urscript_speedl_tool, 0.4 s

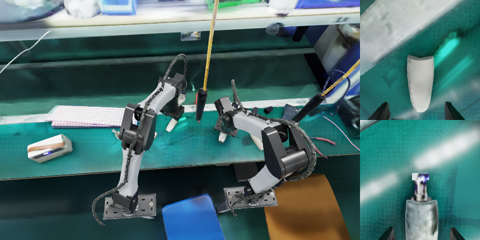R 218 862 415, 12 95 27, 92 0 -39, 58. L -40 841 470, -1 100 -2, 86 0 -51, 58. Camera 895, 0 88 48, 100 0 0

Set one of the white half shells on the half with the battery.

speedl(in_tool([-0.003, 0.001, 0.007, 0.00, 0.00, 0.00]), a=5) # right
rq_move(118) # right
speedl(in_tool([0.000, 0.000, 0.000, 0.00, 0.00, 0.00]), a=5) # left
rq_move(96) # left
